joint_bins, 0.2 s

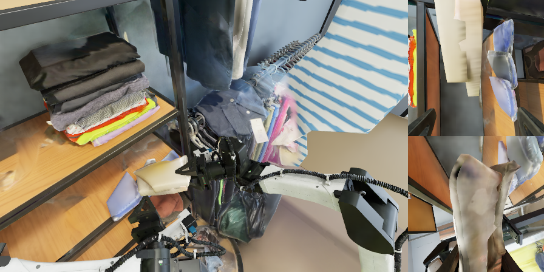R joints 49 123 87 19 -42 93, 296 118 194, -4 97 -22, -24 -23 -94, 41. L joints -82 91 59 -74 -73 -24, 190 194 192, 94 21 -29, -25 -18 -95, 94. Camera -4 51 727, 66 -1 -75, -2 -100 0

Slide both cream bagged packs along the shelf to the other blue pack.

130 132 131 129 129 130 3 128 128 128 128 128 128 255
